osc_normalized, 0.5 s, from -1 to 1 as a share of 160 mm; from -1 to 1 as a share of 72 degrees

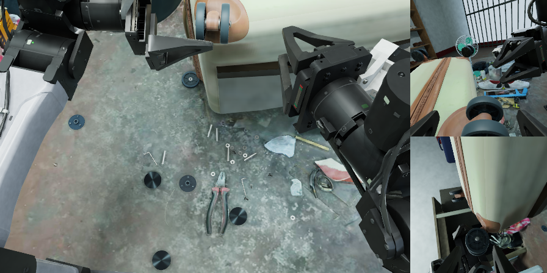R 315 -104 534, 86 43 -27, -28 -3 -96, 40. L 361 7 541, 4 -100 0, -98 -4 -19, 91. Camera 57 -16 913, 34 2 -94, 6 -100 0

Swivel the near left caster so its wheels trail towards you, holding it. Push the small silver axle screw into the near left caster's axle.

[0.000, 0.000, 0.000, 0.000, 0.000, 0.000, 0.13, 0.003, 0.000, -0.001, 0.000, -0.002, 0.002, -1.00]
